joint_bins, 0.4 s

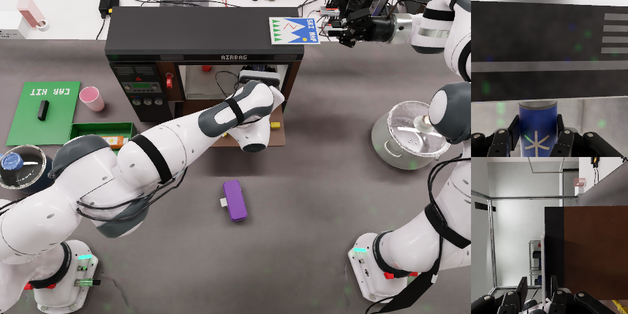R joints 7 30 -21 -95 91 75 -34, 649 -349 401, -1 100 0, 0 0 -100, 32. L joints -75 54 30 -72 91 138 -130, 626 -124 276, 99 -11 -10, -11 -99 1, 45. Camera -57 0 1049, 39 -4 -92, -3 -100 3

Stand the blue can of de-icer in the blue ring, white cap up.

128 128 128 128 128 128 128 93 134 134 128 138 125 132 132 75
